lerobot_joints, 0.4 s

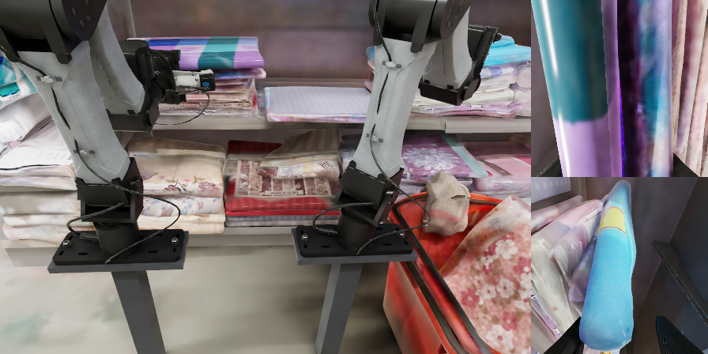R joints -50 90 43 44 -37 -100, 356 -474 136, 97 -24 -4, 8 13 99, 64. L joints -4 78 17 66 11 88, 369 139 115, 96 -27 9, 8 -5 -100, 65. Camera -415 3 319, 84 -8 -54, -8 -100 3
{"right_j1.pos": -50.4, "right_j2.pos": 89.6, "right_j3.pos": 42.7, "right_j4.pos": 43.8, "right_j5.pos": -36.6, "right_j6.pos": -99.8, "right_grip.pos": 69, "left_j1.pos": -4.2, "left_j2.pos": 77.7, "left_j3.pos": 16.5, "left_j4.pos": 66.3, "left_j5.pos": 11.2, "left_j6.pos": 87.5, "left_grip.pos": 71}

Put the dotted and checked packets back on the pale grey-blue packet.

{"right_j1.pos": -51.5, "right_j2.pos": 88.8, "right_j3.pos": 41.2, "right_j4.pos": 44.5, "right_j5.pos": -37.8, "right_j6.pos": -99.8, "right_grip.pos": 50, "left_j1.pos": -4.2, "left_j2.pos": 77.7, "left_j3.pos": 16.5, "left_j4.pos": 66.3, "left_j5.pos": 11.2, "left_j6.pos": 87.5, "left_grip.pos": 70}
